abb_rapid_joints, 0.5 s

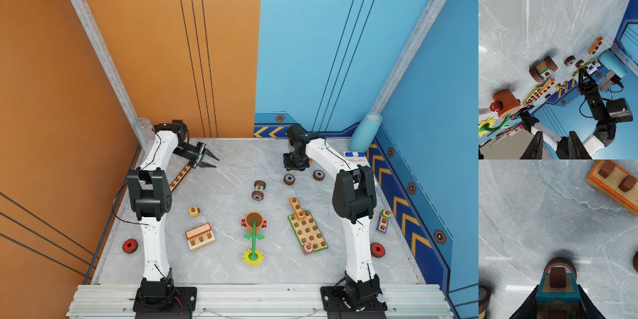R joints 17 130 113 -57 3 15, 489 -168 80, 29 3 -96, 3 -100 -2, 31. L joints -2 129 121 -80 54 -49, 441 158 178, 1 -81 -58, 72 -40 57, 26. Camera -135 58 871, 65 1 -76, 0 -100 -1
T_ROB_R: MoveAbsJ [16.6,129.6,113.3,-57.5,2.8,14.8], vmax, fine, tool0;
T_ROB_R: g_MoveTo 31.0;
T_ROB_L: MoveAbsJ [-1.7,128.8,121.2,-79.8,54.5,-48.9], vmax, fine, tool0;
T_ROB_L: g_MoveTo 26.4;

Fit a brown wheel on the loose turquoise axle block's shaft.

T_ROB_R: MoveAbsJ [16.6,129.8,113.2,-60.4,3.0,14.9], vmax, fine, tool0;
T_ROB_R: g_MoveTo 0.0;
T_ROB_L: g_MoveTo 26.8;
